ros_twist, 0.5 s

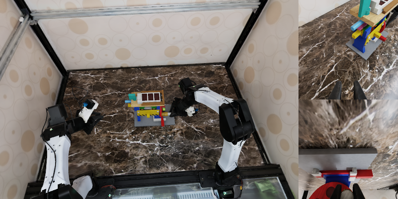R 340 -110 59, -1 50 -87, -100 2 3, 15. L 278 253 201, 57 -63 -53, -74 -67 0, 19. Camera -113 46 927, 54 -4 -84, -7 -100 0

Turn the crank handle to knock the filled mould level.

right_twist: {linear: {x: 0.006, y: 0.004, z: 0.025}, angular: {x: 0.03, y: -0.11, z: -0.01}}
right_gripper: {position: 0.013}
left_twist: {linear: {x: 0.000, y: 0.000, z: 0.000}, angular: {x: 0.00, y: 0.00, z: 0.00}}
left_gripper: {position: 0.019}
